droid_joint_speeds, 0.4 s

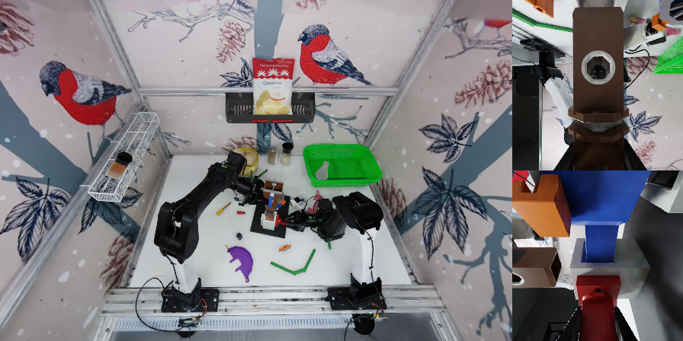R joints 15 127 35 77 -77 74, 286 -59 59, -3 100 -5, 3 -5 -100, 28. L joints -23 105 89 -54 63 -113, 304 15 224, -21 -88 -42, 97 -22 -1, 36. Camera -127 74 901, 65 -1 -76, -1 -100 1

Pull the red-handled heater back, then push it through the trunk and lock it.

[0.01, 0.03, 0.02, 0.05, 0.00, 0.04, 1.00, 0.00, 0.00, 0.00, 0.00, 0.00, 0.00, 1.00]
